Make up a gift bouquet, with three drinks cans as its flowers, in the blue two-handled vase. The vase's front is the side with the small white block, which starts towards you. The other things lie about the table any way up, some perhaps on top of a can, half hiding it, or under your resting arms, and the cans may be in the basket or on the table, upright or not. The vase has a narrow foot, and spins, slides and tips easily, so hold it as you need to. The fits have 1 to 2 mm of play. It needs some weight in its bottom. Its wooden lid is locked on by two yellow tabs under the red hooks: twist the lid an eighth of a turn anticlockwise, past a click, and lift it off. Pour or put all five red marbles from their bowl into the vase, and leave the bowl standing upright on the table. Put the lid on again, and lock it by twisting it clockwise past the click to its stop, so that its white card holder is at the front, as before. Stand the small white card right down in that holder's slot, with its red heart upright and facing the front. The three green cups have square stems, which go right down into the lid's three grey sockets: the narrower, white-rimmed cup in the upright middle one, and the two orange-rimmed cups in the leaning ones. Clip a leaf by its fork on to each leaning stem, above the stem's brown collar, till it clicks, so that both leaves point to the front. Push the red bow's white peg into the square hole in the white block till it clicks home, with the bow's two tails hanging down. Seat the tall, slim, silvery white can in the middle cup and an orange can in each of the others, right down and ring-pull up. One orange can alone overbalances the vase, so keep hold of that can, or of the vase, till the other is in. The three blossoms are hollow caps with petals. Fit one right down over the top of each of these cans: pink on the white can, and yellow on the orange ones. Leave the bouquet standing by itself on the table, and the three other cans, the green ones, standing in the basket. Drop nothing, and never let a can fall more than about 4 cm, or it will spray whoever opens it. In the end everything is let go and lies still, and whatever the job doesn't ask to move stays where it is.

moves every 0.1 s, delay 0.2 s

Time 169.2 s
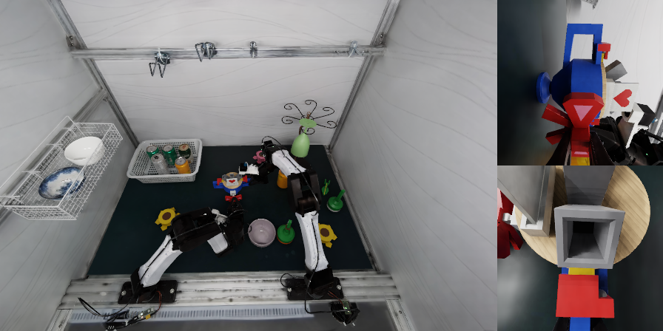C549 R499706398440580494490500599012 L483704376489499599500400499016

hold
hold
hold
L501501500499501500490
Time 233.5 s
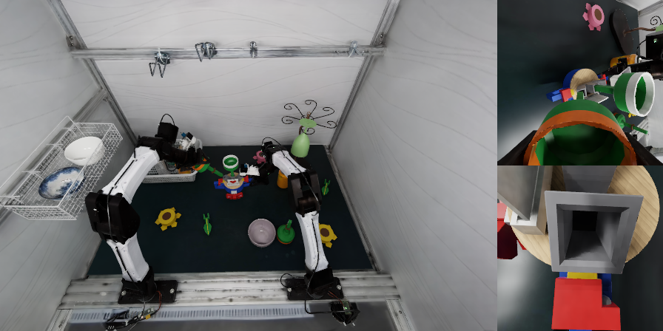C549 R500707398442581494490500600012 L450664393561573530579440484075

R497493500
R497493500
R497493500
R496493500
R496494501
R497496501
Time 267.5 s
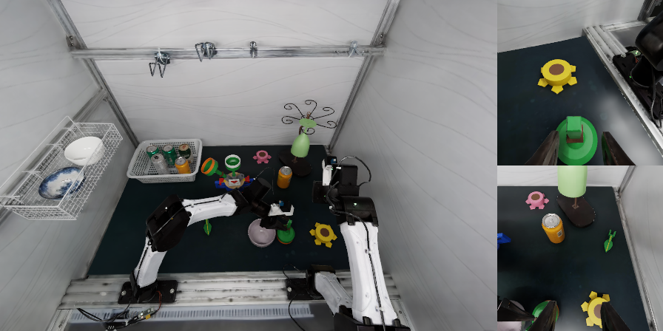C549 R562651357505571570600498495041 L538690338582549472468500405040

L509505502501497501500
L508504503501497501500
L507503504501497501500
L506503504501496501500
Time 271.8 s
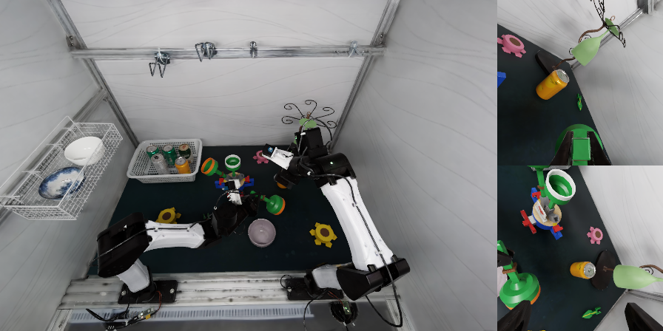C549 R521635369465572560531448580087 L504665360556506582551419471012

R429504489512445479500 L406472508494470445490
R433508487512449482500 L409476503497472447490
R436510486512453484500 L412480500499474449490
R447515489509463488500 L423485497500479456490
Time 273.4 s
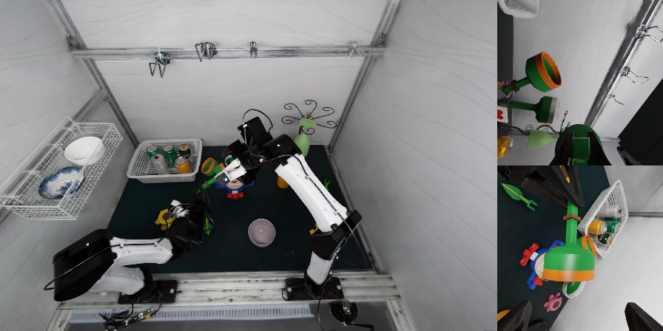C549 R483637366442573537446432550087 L454656361499485599472405486012

R495510499497498499500
R497505499
R499501498
hold
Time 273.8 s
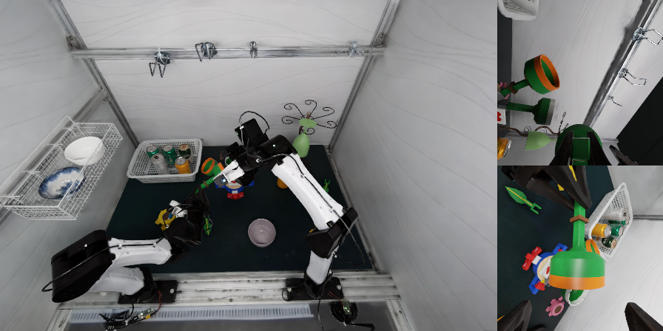C549 R481640366443575533445435552087 L454656361498485599472405485012

hold
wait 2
R499501501501500501500
R497502503
R494505505
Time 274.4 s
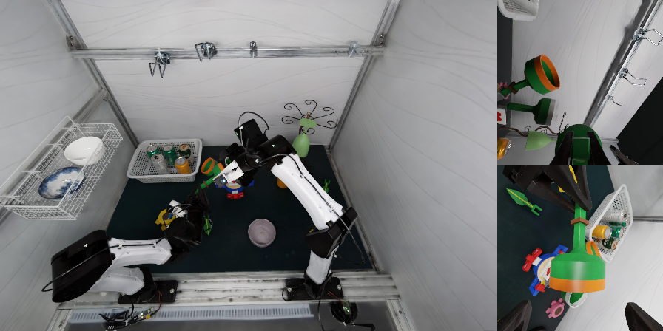C549 R481640366442575533444435552088 L454656361498485599472405485012

R491504506502500503500
R491508506501500502500
R493509505
R494502504
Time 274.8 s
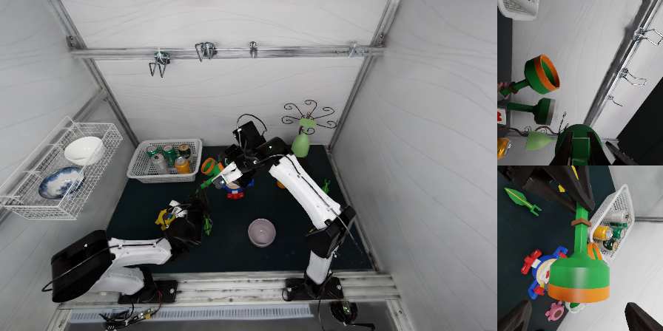C549 R479644367442575532444435551088 L454656361498485599472405485012

R496500503
R497497502
R499497502
R499497501
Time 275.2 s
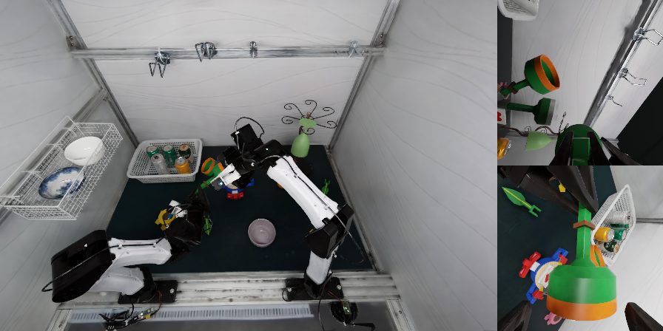C549 R478646367442575532444434551088 L454656361498485599472405485012

R500498501
R499498501
R499499501
R497502502
R495505503
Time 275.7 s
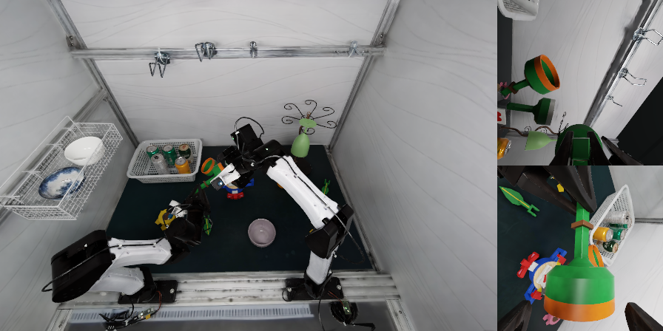C549 R477645368441574533445434550088 L454656361498485599472405485012

R492508505
R491510507
R492510507
R494510506
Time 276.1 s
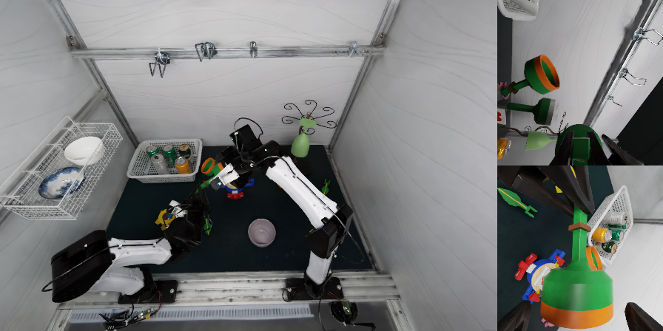C549 R476646368440573533445433550088 L454656361498485599472405485012

R495510505
R495510505
R495510505
R496510506
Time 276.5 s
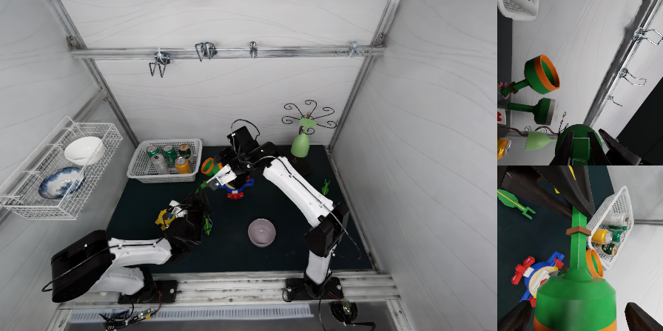C549 R474648369440573532445433550088 L454656361498485599472405485012

R496510506
R498508505
R499506504
R500505504
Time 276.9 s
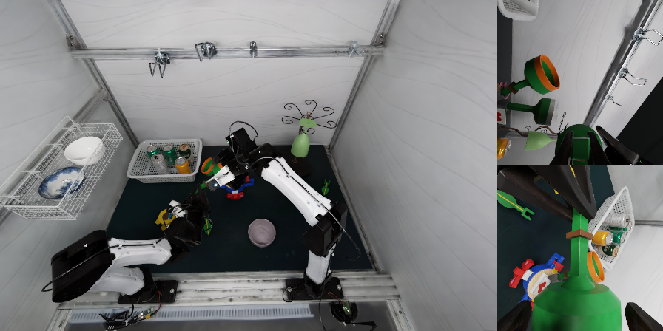C549 R472650369440573532445433550088 L454656361498485599472405485012

R500504504
R501505504
R501505504
R501504503499502499460
R501503502499501499460
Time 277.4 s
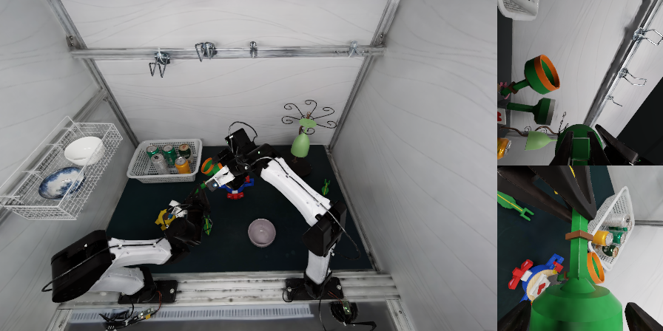C549 R472651370440573532445433550088 L454656361498485599472405485012

R501501502499501500460
R501501502499501500460
R501501501499501500460
hold
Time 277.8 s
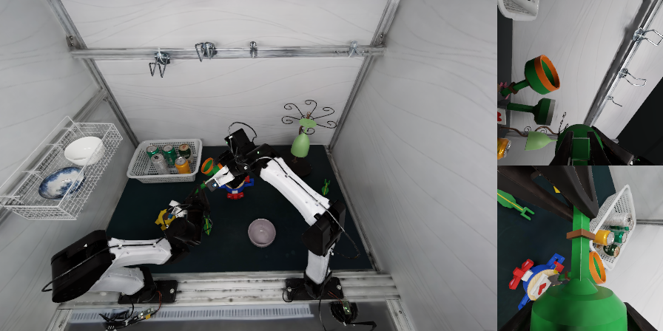C549 R472651370441574532445433551075 L453656361498485599472405485012

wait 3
L501499500500501500519
L501499500500501500519
L501499500500501500515
R500495499
R501493498
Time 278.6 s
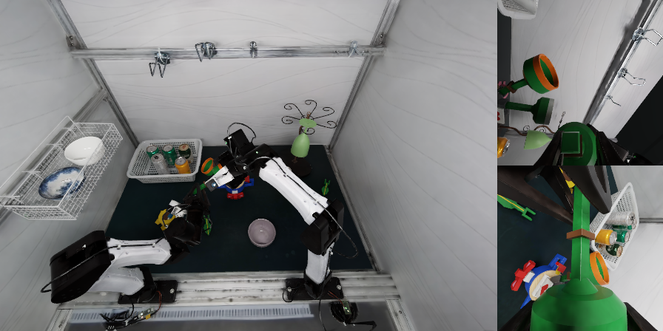C549 R472653370442575532446435553075 L453656361499485599471405485030

R501494498
R501494499 L501502496500500502500
R500494499 L502502491500499503500
R504495499503499498490 L501503484
R507496499503500496490 L498504479
R519496501504502491490 L494505475499497502500
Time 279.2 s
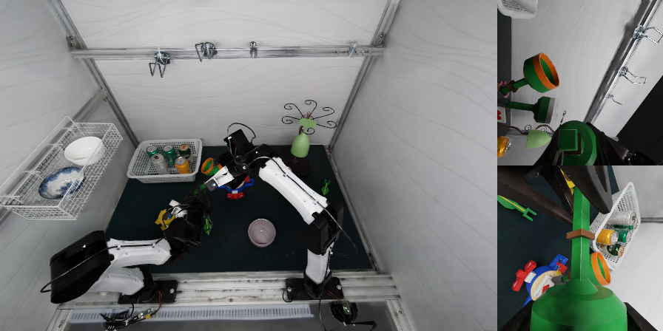C549 R472653370442575532445435553075 L455656359501485599473405486030

R529496503505504486490 L492505474499496502500
R545496506508507479490 L492508483498495510500
R559497508509509474490 L491512494497495519500
R572500512510511470490 L491509511495494530519
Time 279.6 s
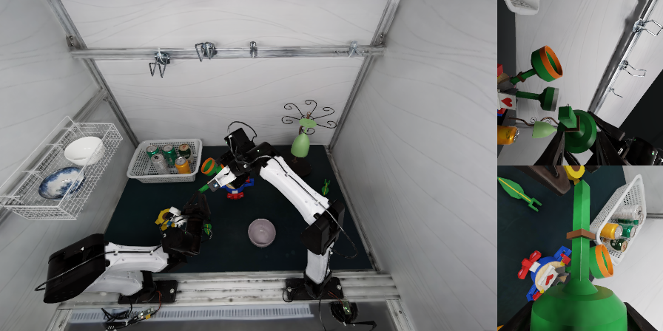C549 R478652371451579536440439552075 L456657352503485599476404486030

R581499513511512469490 L491505523493494539519
R581499518511514472490 L490506537489496548526
R577501522511515474490 L492508545485499554517
R565508530509515479490 L497512550480507559525
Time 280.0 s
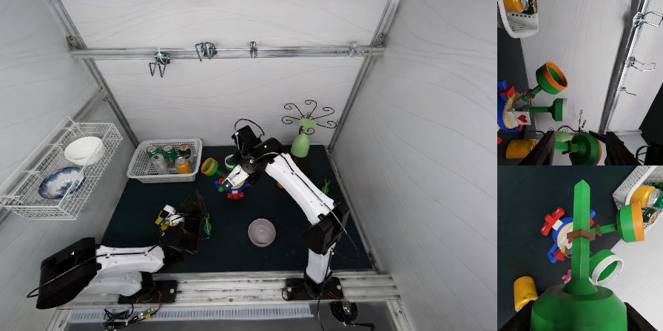C549 R498652376478585548432451554075 L451657357499490599504401490056

R553513538507515483490 L503515552475513561517
R534513545507514490490 L506515549470522557516
R518515551507513495490 L507517544467528553508
R501518547506509498490 L506525533463535547500
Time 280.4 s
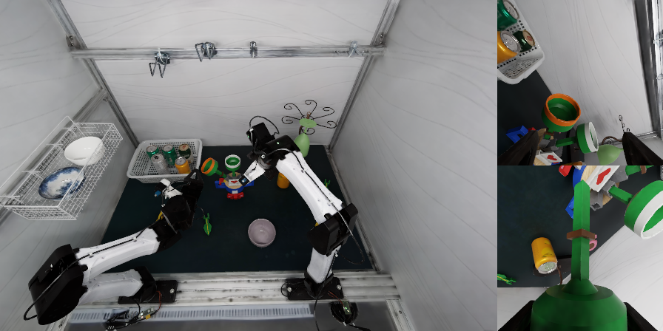C549 R517653386500583556434458562075 L446652375502508600551414505084

R492517541506507501490 L505531523460539542500
R489514526505505501490 L506533509460543532500
R489512517504504501490 L507531499460546523500
R491510510503503501490 L509529489462547512500
